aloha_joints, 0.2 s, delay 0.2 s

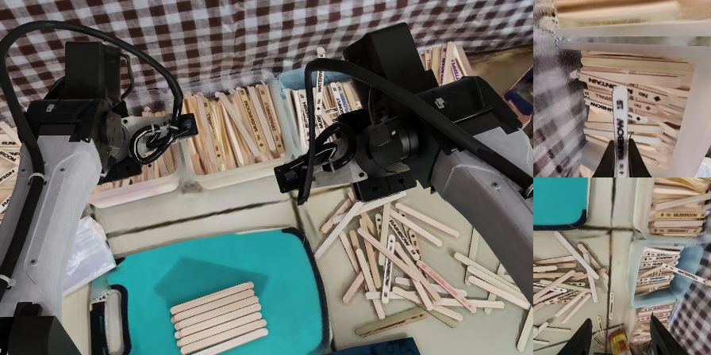R joints 8 103 93 -59 2 -87, 415 -174 179, 36 3 -93, 93 9 36, 50. L joints -12 135 120 -51 -5 77, 553 128 96, 43 0 -90, -90 -4 -43, 10. Camera 147 6 758, 42 -10 -90, -22 -97 1
[-0.210, 2.359, 2.099, -0.885, -0.082, 1.336, 0.11, 0.141, 1.804, 1.619, -1.025, 0.026, -1.524, 0.54]

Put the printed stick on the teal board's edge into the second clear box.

[-0.204, 2.397, 2.083, -0.883, -0.090, 1.348, 0.29, 0.141, 1.804, 1.619, -1.025, 0.026, -1.524, 0.54]
